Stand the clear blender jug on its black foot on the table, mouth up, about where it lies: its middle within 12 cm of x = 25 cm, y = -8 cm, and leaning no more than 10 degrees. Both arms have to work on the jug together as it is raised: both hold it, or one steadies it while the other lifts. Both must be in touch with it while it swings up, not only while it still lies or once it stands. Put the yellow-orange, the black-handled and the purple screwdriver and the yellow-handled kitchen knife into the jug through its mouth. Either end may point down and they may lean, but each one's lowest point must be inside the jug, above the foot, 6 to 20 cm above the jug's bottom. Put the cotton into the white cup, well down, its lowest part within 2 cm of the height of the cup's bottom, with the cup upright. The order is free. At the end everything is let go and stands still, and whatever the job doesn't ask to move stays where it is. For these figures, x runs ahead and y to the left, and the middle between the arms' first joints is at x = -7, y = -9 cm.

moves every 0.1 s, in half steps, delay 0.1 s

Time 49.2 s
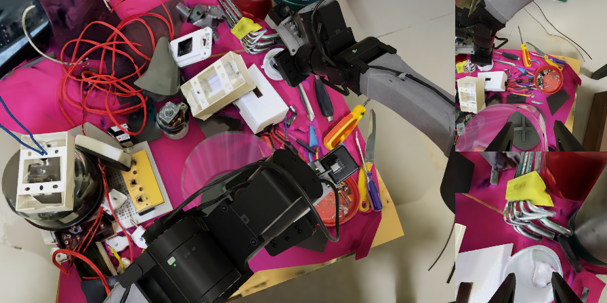C572 R529700365461578548578501562040 L522642279547576544554515417044

R516486491484522497500 L387548430463490532500
R519482485482526497500 L383532429467488524500
R522478480478532496500 L366534422467484522500
R527480477476534496500 L364526424468482516500
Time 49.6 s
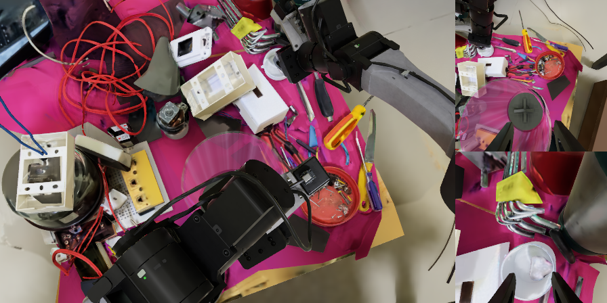C572 R531697364466581548585504553040 L511643275543579543557514419044

R530484471476536496500 L367520428471480513500
R533490467474536495500 L375522430471480511500
R533494464475536493500 L379530430469480513500
R535488466476536496500 L379532428467482512500
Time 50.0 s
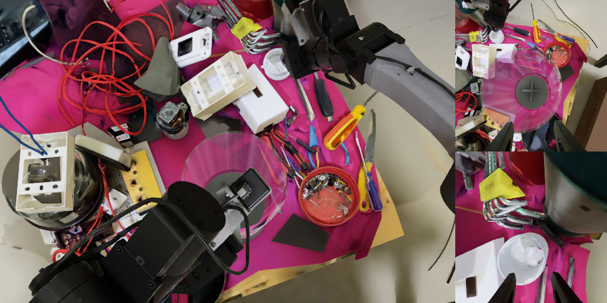C572 R535695362474585545592508539040 L496638271542577548564512424044

R537488466476536496500 L379532428467482512500
R539492465476536496500 L382534425465482512500
R541490465476538496500 L383536419464484509500
R545490468477538494500 L384542413461484511500
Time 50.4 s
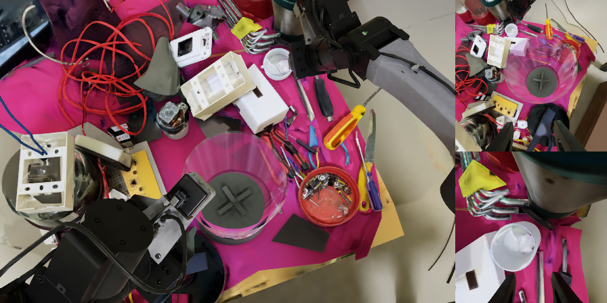C572 R539695359480589541597510524040 L482633269540574554572512431044

R549490468477538494500 L385548409459486511500
R551494469477538494500 L387548408457486510500
R553506465475538493500 L388550406455488510500
R557510466473538491500 L394552405455490510500
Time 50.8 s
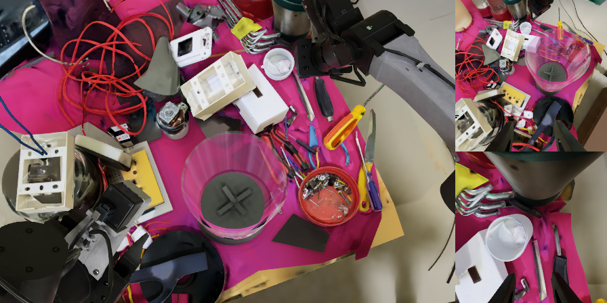C572 R542693356486592536599512508040 L467629266538571560579509439044

R567508466473544493500 L396556401453492510500
R574510465471550492500 L403556398451494509500
R579520458465554489500 L419560401452496507500
R580520456463554489500 L437562403452500507500
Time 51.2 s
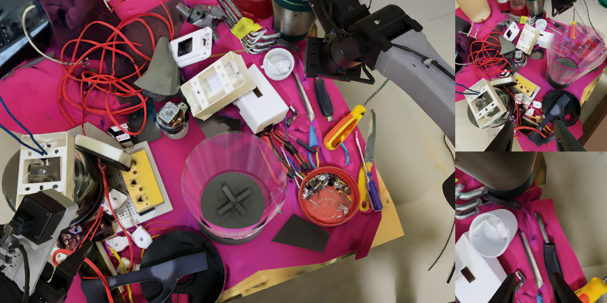C572 R549693353492595529599512488040 L452626262532570563585508447044

R578520454463554489500 L466564410452506505500
R579532450461554489500 L483566417452508505500
R580542444457554488500 L494566424453508503500
R575542445456554488500 L494566426453506503500
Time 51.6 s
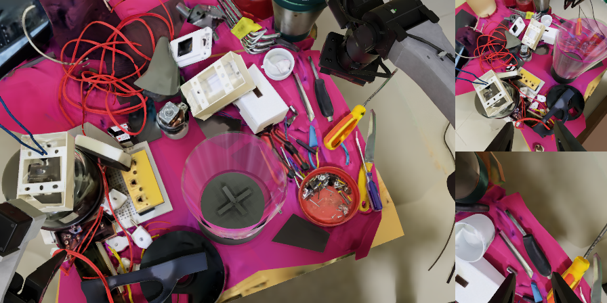C572 R557693351498598521593510464040 L448626260532571563585508447044

R558534452463540489500 L493564428455504504500
R550530450465538491500 L493564429455504504500
R546526448465534493500 L491562431457504504500
R544526447465534493500 L489558437458502506500
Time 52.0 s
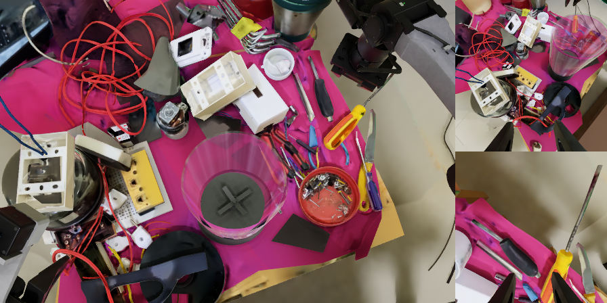C572 R563695348502599512585505447040 L449627258534573559584505445044

R537524454469526494500 L488552443464500507500
R535524454471524494500 L489546451468500508500
R531522455471522494500 L491538460472500507500
R531522455471522494500 L492532466477500506500
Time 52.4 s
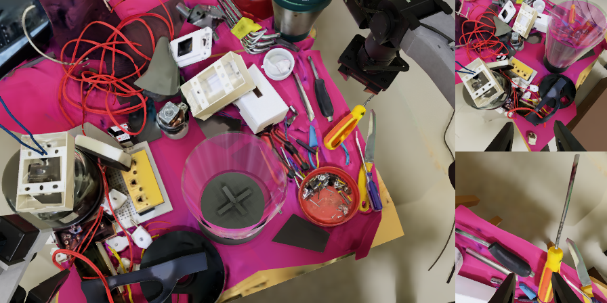C572 R567696347503600507579502439040 L448631254534578553583502445044

R531522453471522494500 L495524473483500505500
R533522453471522494500 L496516479487500504500
R533522453469522494500 L497510485491500502500
R529522455471516494500 L497504493
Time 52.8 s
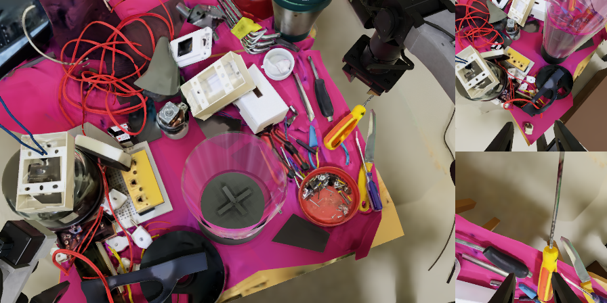C572 R569696346502600503574500433040 L447634251532582547583499445044

R522520457473512493500 L498500498
R518516459475508493500
R514516460477506494500 L500494502
R516516460477506494500 L499494504
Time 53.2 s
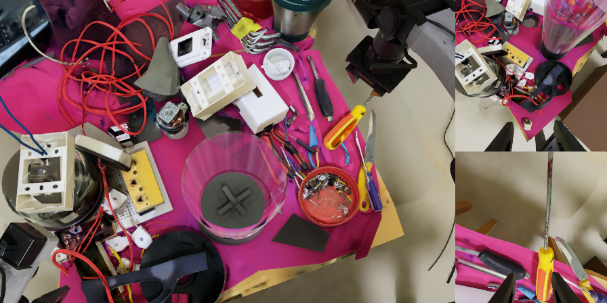C572 R570697346503600501572499431040 L447635251532583545583498445044

R514516460477506494500 L500494502
R513514464478506496500 L502494502
R512508470484504497500 L502494502
R511500476488502498500 L500494502
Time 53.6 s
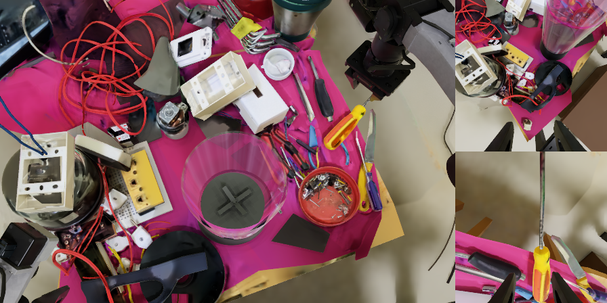C572 R571699343504600494570493429040 L447635251532583545583498445044

R509496483493500497500 L499494504
R507496487 L500496502
R503498494 L500496502
hold
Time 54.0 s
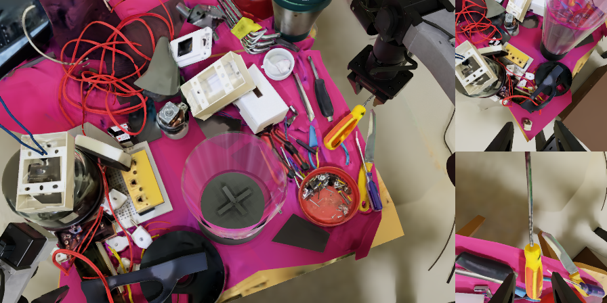C572 R572699340505599490570489429040 L447634251532583546583498445044

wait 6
R500504502499500504500
R500508502496500509500
R500518500491500517500
R500528500486500522500
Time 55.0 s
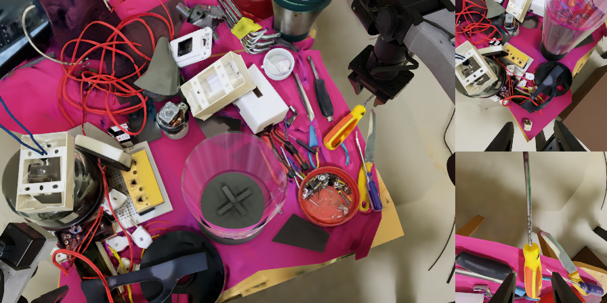C572 R572699341503599489569490429040 L447634251532583546583499445044

R496542497484498521500
R491552494484498519500
R487548493489496516500
R485538493492496513500
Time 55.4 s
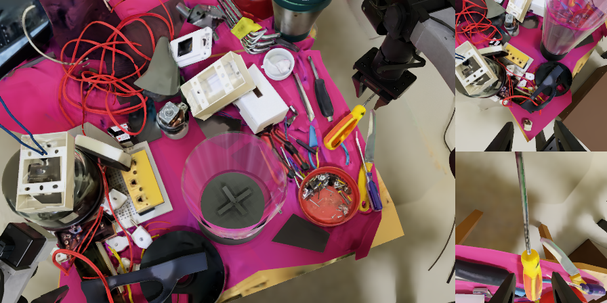C572 R573704340495598482569491428040 L447634251532583546583499445044

R489538496494496511500
R492538500494496509500
R494540499494496509500
R494542499494496509500
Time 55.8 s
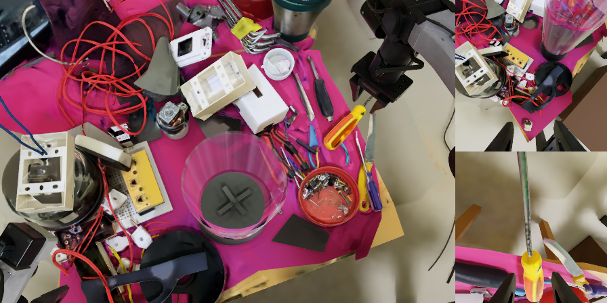C572 R572706339492597479569491428040 L447634251532583546583499445044

R494534501497496507500
R494532499497498507500
R494532499497498506500
R496530497497498506500
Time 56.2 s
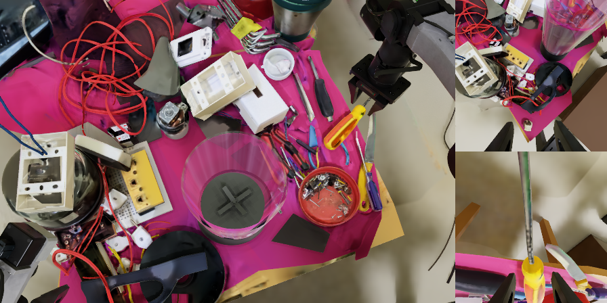C572 R572708339490597478569491428040 L447634251532583546583499445044

R498526500
R498524500
R498522500
R498522500
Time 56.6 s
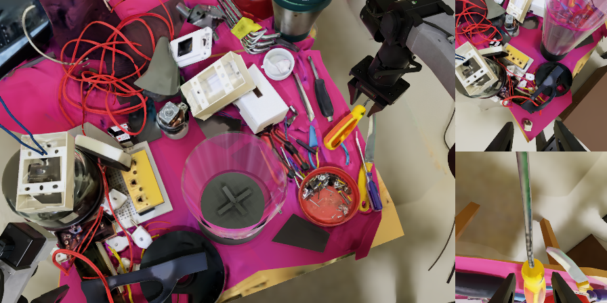C572 R572709339489597478569491428040 L447634251532583546583499445044

R496522499
R498516500
R498512502
R500506500
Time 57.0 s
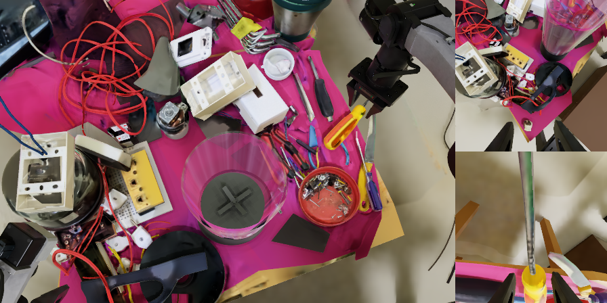C572 R571711339488597477570492429040 L447634251532583546583499445044

hold
hold
hold
R500498500500500500460
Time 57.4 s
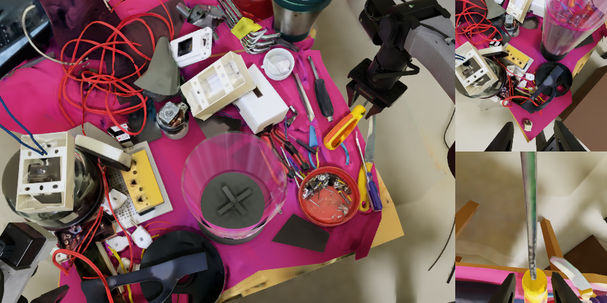C572 R571712339488597477570492429040 L447634251532583546583499445044

R500498500500500500460
R500498500500500500474
R500498498500500500474
R500498498500500500474
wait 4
R498470498503498496490
R499442496507498493490
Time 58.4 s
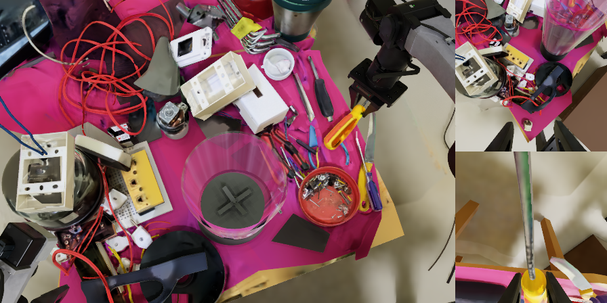C572 R571712339487596477570492429027 L447634251532583546583499445044

R486402485517492495490
R476362475527488499490
R462324462538482503490
R464348475536486505490
R461356478540484505490
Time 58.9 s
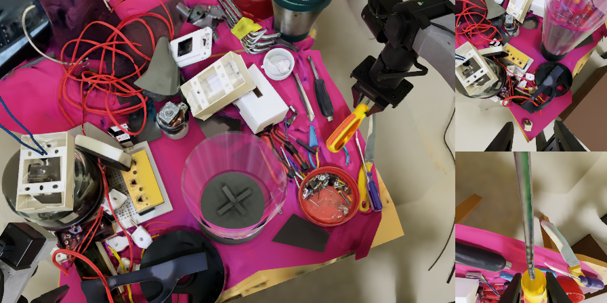C572 R568695334487598486574500433027 L447634251532583546583499445044

R461370478540484505490
R459364470542482504490
R447342466551480508490
R444328465557478511490
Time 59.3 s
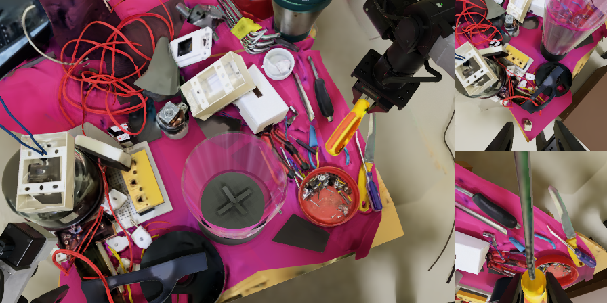C572 R562680329486599498580510440027 L447634251532583546583499445044

R446330463557480511490
R445336465557480511490
R445342465555482510490
R442336465557482511490
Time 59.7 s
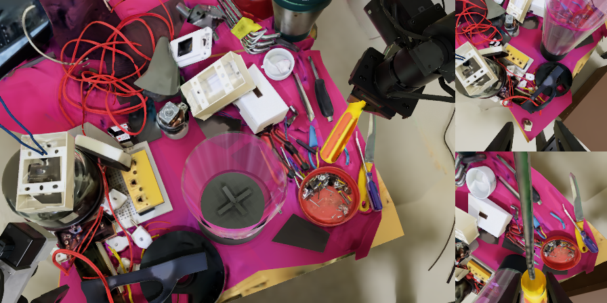C572 R553661320481597516586524455027 L447634251532583546583499445044

R461362478549490511490
R462360473548492513490
R462356464551492512490
R435350455557488511490
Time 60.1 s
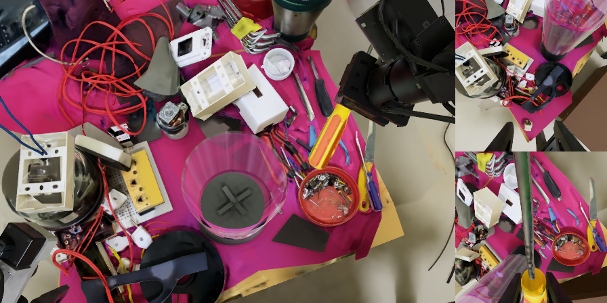C572 R544648316477593530589532468027 L447634251532583546583499445044

R448372462546492513490
R446382461546494513490
R476416485535504509490
R494426501531508510490
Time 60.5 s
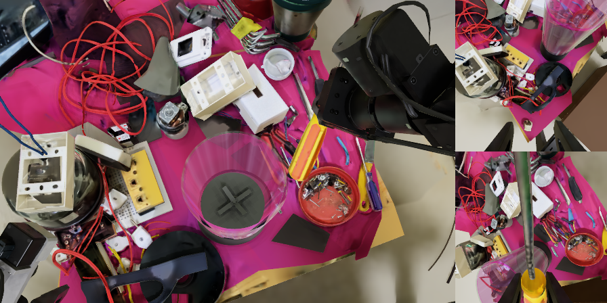C572 R534636308472586543591538484027 L447634251532583546583499445044

R499442506522508510490
R504450511516510511490
R502450509516510511490
R503450507516508513490
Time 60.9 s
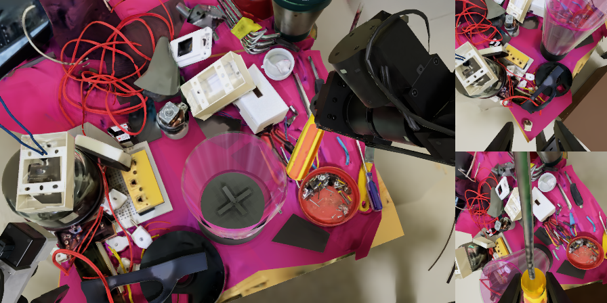C572 R533634308472584546591538485027 L447634251532583546583499445044

R501456506514506511490
R498466502510504510490
R496468501508502510490
R496472499506500509490
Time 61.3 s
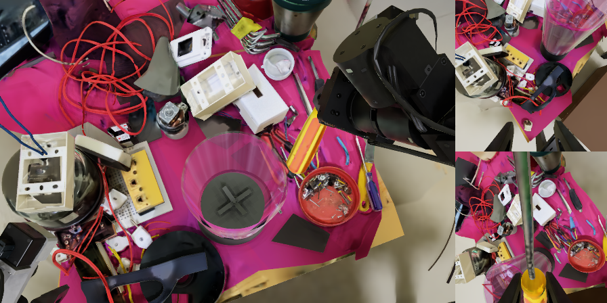C572 R534632308473582550590540483027 L447634251532583546583499445044

R498480500505500507490
R498488500
R498494502
R496500501
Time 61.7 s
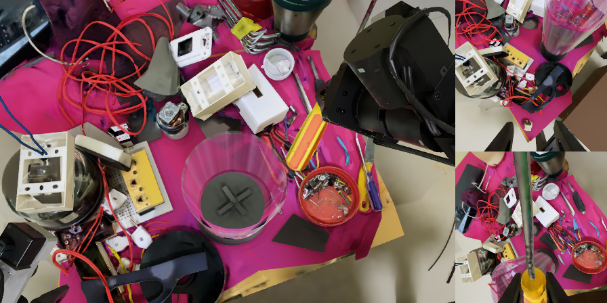C572 R534629308470580552589543484027 L447634251532583546583499445044

R496502501
R496502501
R498504502
R498506502
R498506502
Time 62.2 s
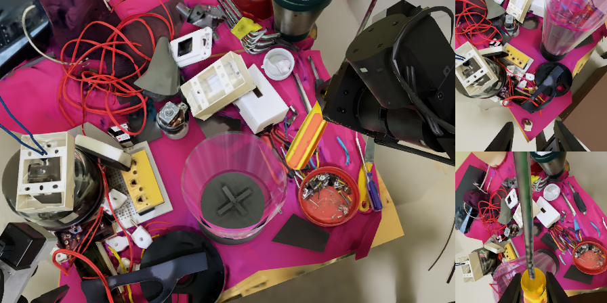C572 R534628308470580552589544484027 L447634251532583546583499445044

R498506500
R498506500
R498506500
R498506500
R498506500
R498506500
R471510491507496495490
R443514479516492491490
R420516473525490486490
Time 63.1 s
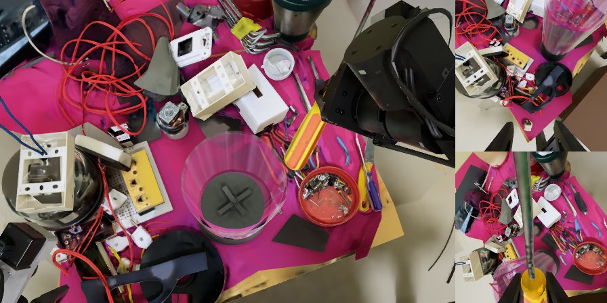C572 R531627306468578554589544488027 L447634251532583546583499445044

R418538483526492480490
R423560500525496474490
R431572509526500472490
R452556515522502478490
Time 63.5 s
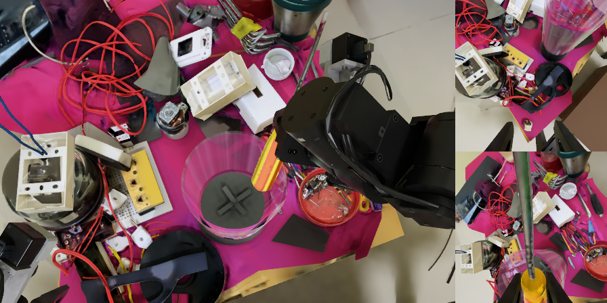C572 R517632300470574560592539499027 L447634251532583546583499445044

R457558512523500476490
R455560512525498474490
R447572510528496471490
R456568508521498473490
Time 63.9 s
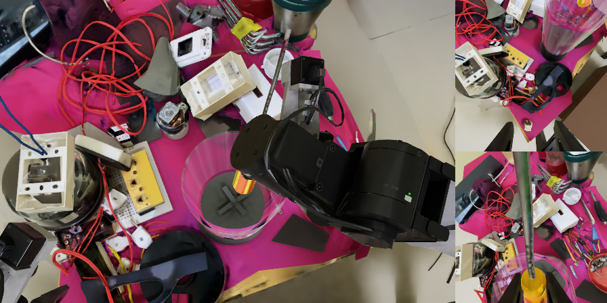C572 R509639299474570566595531505027 L447634251532583546583499445044

R463574511521496473490
R468576516526496472490
R469582514528496471490
R473564513523496476490
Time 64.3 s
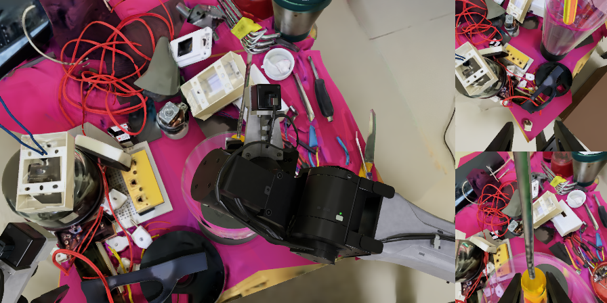C572 R503650299479567571597520510027 L447634251532583546583499445044

R481558515522496480490
R493556517520498479490
R501556518520498479490
R501542514517498483490
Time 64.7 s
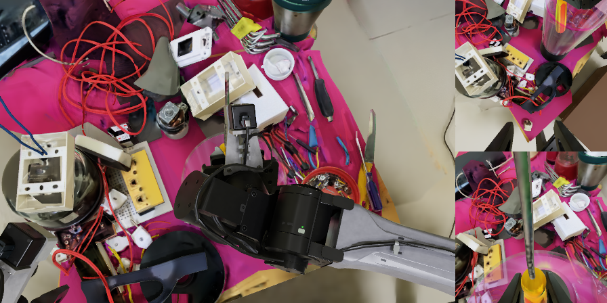C572 R500658299481563575598512514027 L447634251532583546583499445044

R502532513517498487490
R504524511514498488490
R506522509514498488490
R509516508512498488490
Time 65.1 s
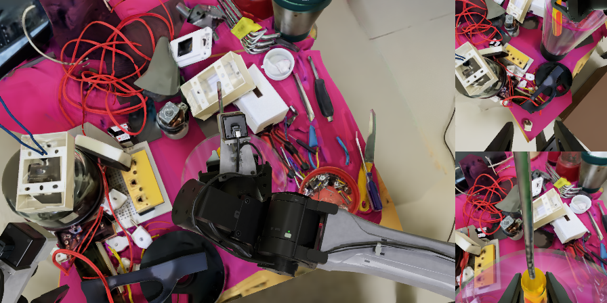C572 R499664300482561577598508517027 L447634251532583546583499445044

R509514508512500488490
R509512508512500488490
R511510506512500490490
R513512505508500489490
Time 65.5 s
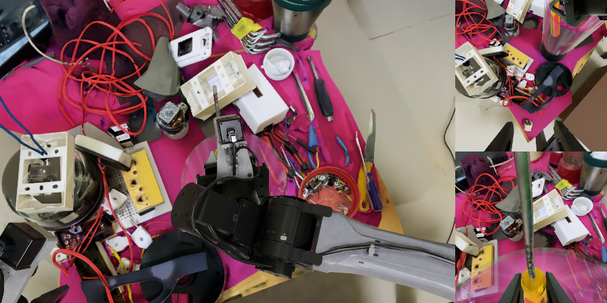C572 R498665300481559579598507519027 L447634251532583546583499445044

R515508505508502489490
R513498505508502491490
R515500505508502491490
R515500505506502491490
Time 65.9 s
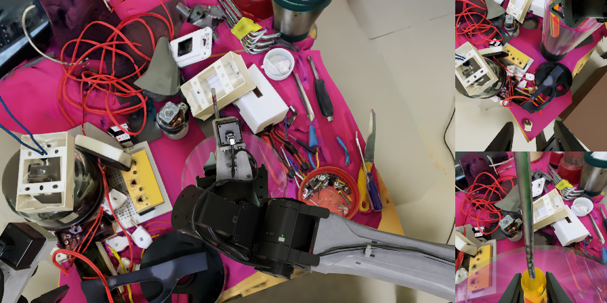C572 R498666301482558579598505519027 L447634251532583546583499445044

R513502505505502493490
R510498502
R508498501
R504494501
